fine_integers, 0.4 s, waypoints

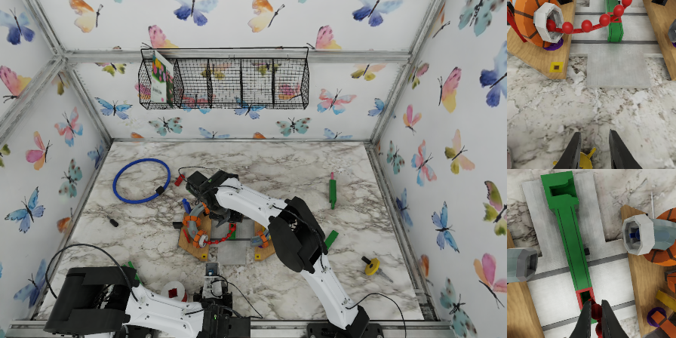R 333 4 78, 28 -19 -94, -21 -97 14, 12. L 128 45 39, 78 0 -62, 0 -100 1, 29. Camera -122 -60 883, 63 0 -78, 0 -100 0
33284,387,7846,29242,-2761,4536,1245,12840,4482,3900,28267,68,13620,2858

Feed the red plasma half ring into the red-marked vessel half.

33283,587,7046,29311,604,4185,1000,12802,4539,3939,28248,-16,13628,2898
